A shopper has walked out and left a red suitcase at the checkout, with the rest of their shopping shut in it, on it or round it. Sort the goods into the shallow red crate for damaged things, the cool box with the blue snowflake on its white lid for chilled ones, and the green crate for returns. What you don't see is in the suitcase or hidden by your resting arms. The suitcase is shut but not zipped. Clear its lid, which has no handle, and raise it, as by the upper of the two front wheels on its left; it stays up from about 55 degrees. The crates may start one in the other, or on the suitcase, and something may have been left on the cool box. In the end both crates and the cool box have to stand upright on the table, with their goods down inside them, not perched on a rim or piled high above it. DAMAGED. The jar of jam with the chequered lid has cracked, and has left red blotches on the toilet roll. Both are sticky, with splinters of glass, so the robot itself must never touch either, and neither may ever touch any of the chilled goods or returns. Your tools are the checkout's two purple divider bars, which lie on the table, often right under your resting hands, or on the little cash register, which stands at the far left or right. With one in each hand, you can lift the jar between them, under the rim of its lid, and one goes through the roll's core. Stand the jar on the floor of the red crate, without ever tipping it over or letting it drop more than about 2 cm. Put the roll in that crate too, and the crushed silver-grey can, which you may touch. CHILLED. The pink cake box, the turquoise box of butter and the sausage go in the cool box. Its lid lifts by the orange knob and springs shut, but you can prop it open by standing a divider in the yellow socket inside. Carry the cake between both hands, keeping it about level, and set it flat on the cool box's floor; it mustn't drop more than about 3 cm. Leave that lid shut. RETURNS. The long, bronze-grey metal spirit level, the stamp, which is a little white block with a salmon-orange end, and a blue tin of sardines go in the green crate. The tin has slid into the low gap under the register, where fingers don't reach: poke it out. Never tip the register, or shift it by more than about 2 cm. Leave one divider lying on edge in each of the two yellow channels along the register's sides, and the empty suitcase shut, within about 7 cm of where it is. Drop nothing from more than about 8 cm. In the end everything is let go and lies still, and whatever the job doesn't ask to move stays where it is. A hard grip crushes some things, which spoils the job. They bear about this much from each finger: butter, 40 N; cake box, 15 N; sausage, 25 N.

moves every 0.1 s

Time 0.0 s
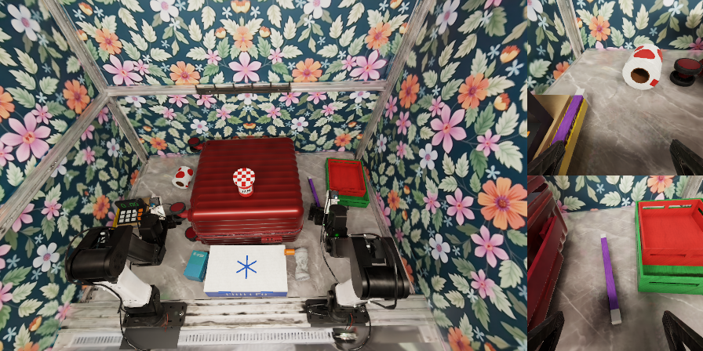C550 R560707379499544590600508497095 L391707377477530593597507522095

R504499497498503502493
R507498493496506503493
R518493492491517509476
R529486492487527514479
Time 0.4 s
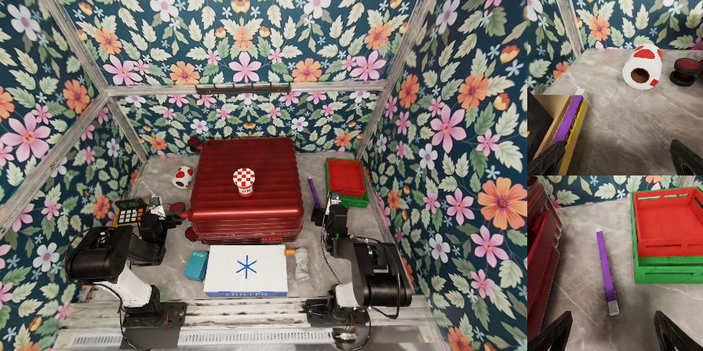C550 R560708377501549587599510493079 L391707377477530593597507522095

R535485509483534517483
R537489521480538519493
R539500533476542520491
R540508537472546521494
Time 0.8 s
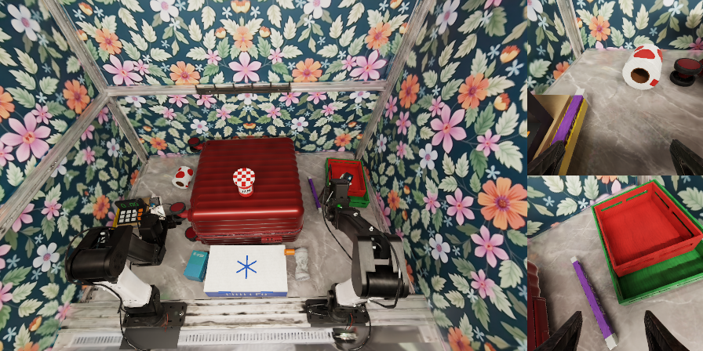C550 R570699391520564574586525456058 L391707377477530593597507522095

R542512534473551518491
R543512527474555514494
R543516511475558507491
R545518500475560502494
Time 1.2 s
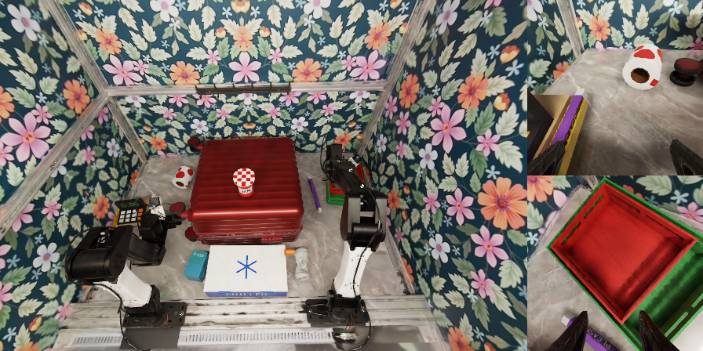C550 R580699411538581546550523417047 L391707377477530593597507522095

R545520482477559494491
R544518468478558488494
R536514455480547486495
R529508453482536485500
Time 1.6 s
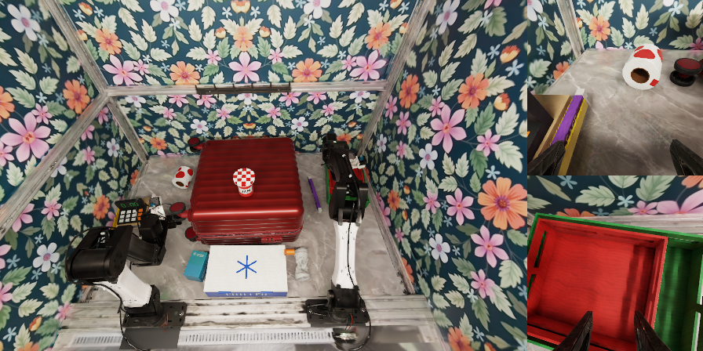C550 R589706414555583511504511401039 L391707377477530593597507522095

R520501454484523488500
R515494465488513491500
R512493472490507493500
R511494479492504494500
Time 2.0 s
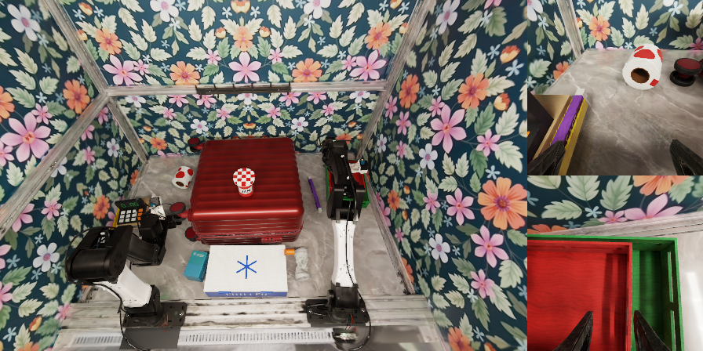C550 R591706408559581499492505400039 L391707377477530593597507522095

R510495483493503494500
R509495484494503494500
R507496486494502495500
R505497490495501497500
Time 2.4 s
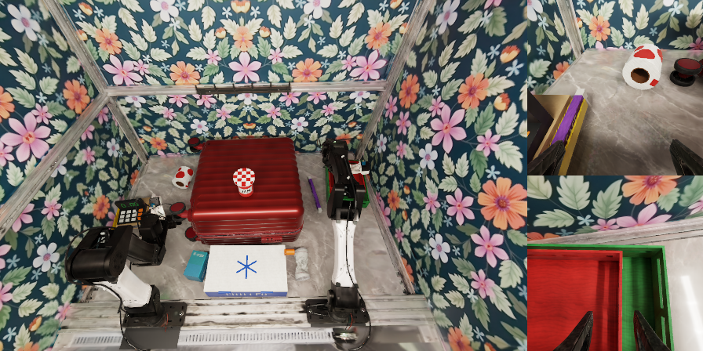C550 R593706405563578494489501401039 L391707377477530593597507522095

R503496494
R501498498
R500498501
R499499502
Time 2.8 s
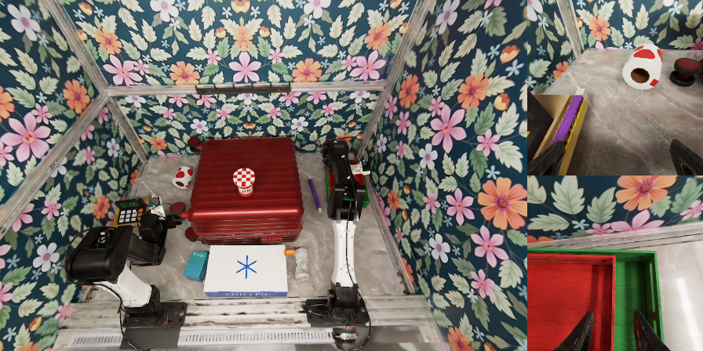C550 R594705404564577492489499401039 L391707377477530593597507522095

R499499503
R499500503
R499500502
R499503501
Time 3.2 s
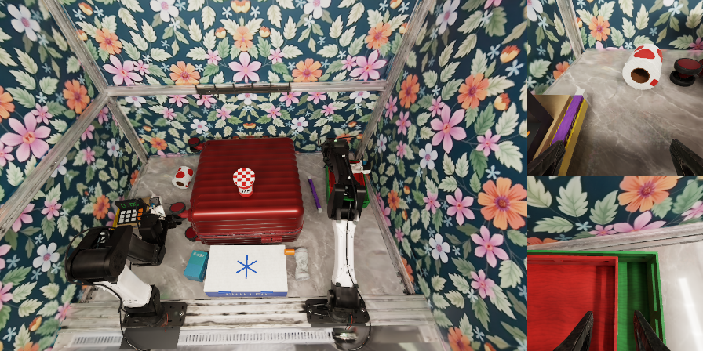C550 R594704404564577493489500401039 L391707377477530593597507522095

R499504500
R499504500
R499504500
R499504500
R499504500
R499503500
R499502500
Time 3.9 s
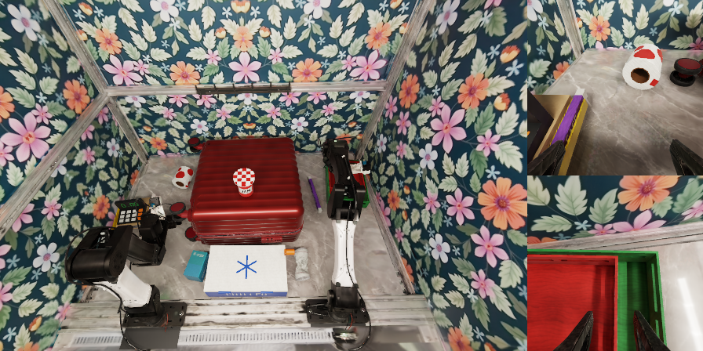C550 R594705404564577493489500401039 L391707377477530593597507522095

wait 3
R499503500
R499506500
R498513499
R498518499
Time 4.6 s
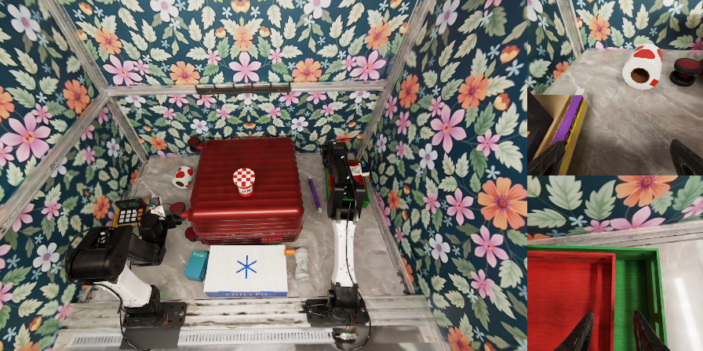C550 R594710403563577490489496401039 L391707377477530593597507522095

R498517501503501500500
R498511505506501500500
R499502508508501500500
R499499507508501500500
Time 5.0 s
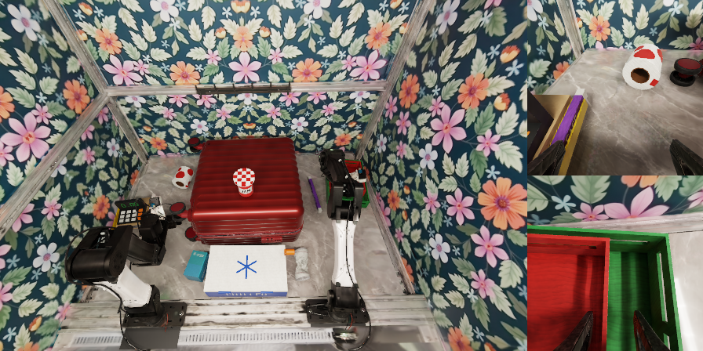C550 R593718402563576487489493401039 L391707377477530593597507522095

R499496507508501500500
R499495506507501500500
R499491506507501500500
R499490506507501500500
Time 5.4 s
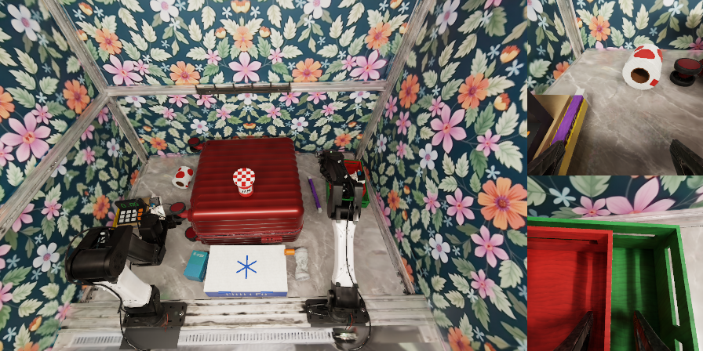C550 R593721402563576489489494401039 L391707377477530593597507522095

R499489504506501500500
R499488504506501500500
R499487504505501500500
R499487503505501500500
R499487503505501500500
R499487504505501500500
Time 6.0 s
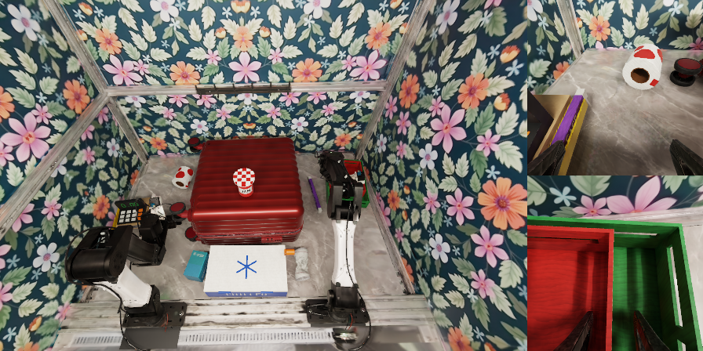C550 R593721403563577489489495401039 L391707377477530593597507522095

R499488503505501500500
R499489502504501500500
R500492501
R500498501
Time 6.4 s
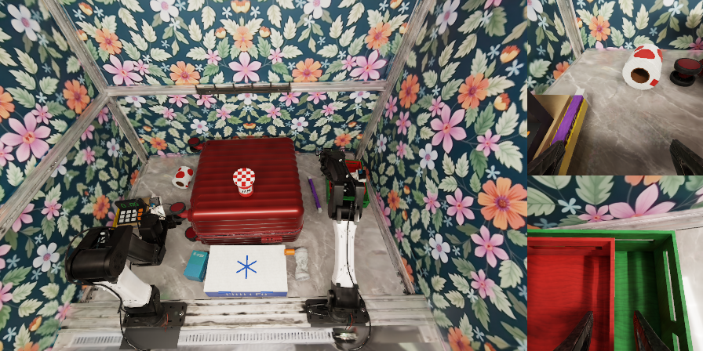C550 R594717403564577492488500401039 L391707377477530593597507522095

R500502500
R499503500
R499503500
R500503500
R500502500
R500502500
R500502500
R500502500
R500502500
R500502500
R500503499
R500503499
R500503499
R500503499
R500503499
